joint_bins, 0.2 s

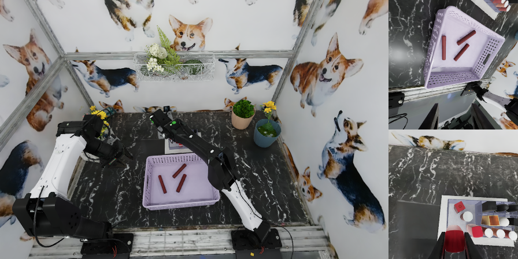R joints 43 137 135 -51 24 30, 474 65 161, 66 10 -74, 13 -99 -1, 22. L joints 2 85 87 -89 34 -24, 249 213 240, 5 -56 -83, 40 -75 53, 39. Camera -129 -44 889, 64 -2 -77, -3 -100 0

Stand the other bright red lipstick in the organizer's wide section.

128 127 124 132 128 128 31 128 128 128 128 128 128 107
